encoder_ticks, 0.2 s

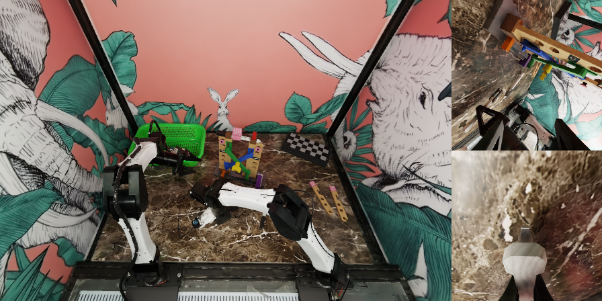R joints 63 130 102 -63 8 -57, 221 70 32, 11 -7 -99, 87 49 7, 13. L joints 4 111 85 -60 62 -28, 383 180 174, 8 -88 -46, 43 -39 82, 55. Camera -122 54 879, 64 0 -77, 1 -100 1
2767,3527,3214,1337,2138,1397,13,2093,3314,3021,1368,2756,1730,55

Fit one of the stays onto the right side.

2765,3547,3199,1320,2139,1396,0,2093,3314,3021,1368,2756,1730,56
